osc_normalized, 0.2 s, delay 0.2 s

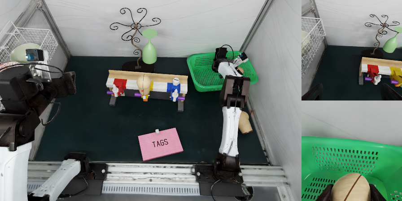R 577 -514 80, 22 -88 -41, -97 -24 1, 52. L 224 309 421, 93 1 -36, 3 -100 5, 85. Camera -153 -1 861, 54 1 -84, 2 -100 0

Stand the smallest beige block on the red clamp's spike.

[0.055, 0.366, 0.235, 0.082, -0.137, 0.151, 0.04, 0.000, 0.000, 0.000, 0.000, 0.000, 0.000, -0.86]
